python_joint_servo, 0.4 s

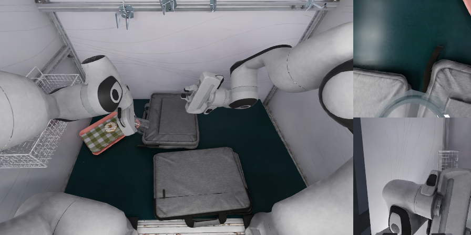R joints 6 9 7 -135 102 78 -12, 424 18 370, -17 94 30, 0 31 -95, 24. L joints -13 -27 6 -156 -13 126 -57, 352 227 272, -6 -22 -97, 97 21 -11, 56. Camera -60 59 792, 65 -1 -76, -1 -100 0
right.servo_j([0.103, 0.157, 0.128, -2.363, 1.783, 1.368, -0.203])
right.gripper.move(0.024)
left.servo_j([-0.224, -0.478, 0.100, -2.727, -0.231, 2.204, -1.003])
left.gripper.move(0.056)

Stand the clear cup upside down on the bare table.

right.servo_j([0.098, 0.086, 0.127, -2.279, 1.799, 1.379, -0.049])
left.servo_j([-0.113, -0.475, -0.030, -2.820, -0.056, 2.240, -1.262])
left.gripper.move(0.050)
